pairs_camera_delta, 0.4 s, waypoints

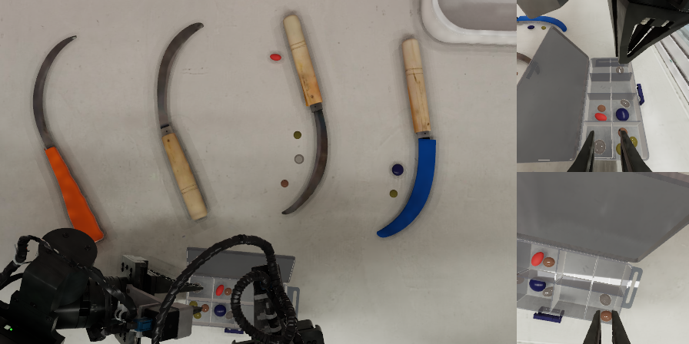R 22 197 623, -4 -18 98, 98 -18 1, 9. L -86 164 631, 86 10 49, -8 100 -4, 24. Camera 676, 4 -7 -100

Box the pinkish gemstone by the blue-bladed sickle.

R: position x=-7 y=-5 z=-1 rotation rx=+2.3 ry=-1.8 rz=+0.7 grip=-5 | L: position x=-1 y=+1 z=+2 rotation rx=-0.3 ry=-0.7 rz=-0.3 grip=+1
